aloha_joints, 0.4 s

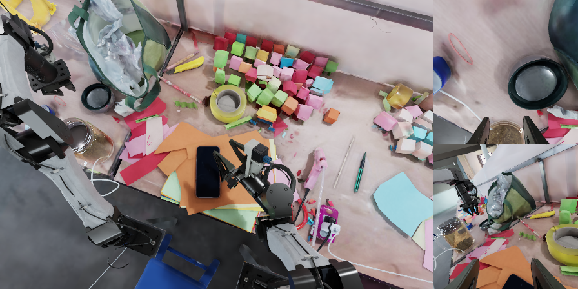R joints 28 95 22 72 -31 20, 300 31 173, 51 86 -1, 81 -48 -35, 59. L joints 46 141 138 -87 0 0, 332 565 104, 0 -1 -100, 71 -71 1, 37. Camera 144 1 768, 26 9 -96, 34 -94 0
[0.796, 2.463, 2.413, -1.527, 0.008, 0.006, 0.40, 0.496, 1.656, 0.378, 1.263, -0.546, 0.348, 0.64]

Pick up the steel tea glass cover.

[0.795, 2.455, 2.392, -1.520, 0.010, 0.014, 0.39, 0.496, 1.656, 0.378, 1.263, -0.546, 0.348, 0.65]
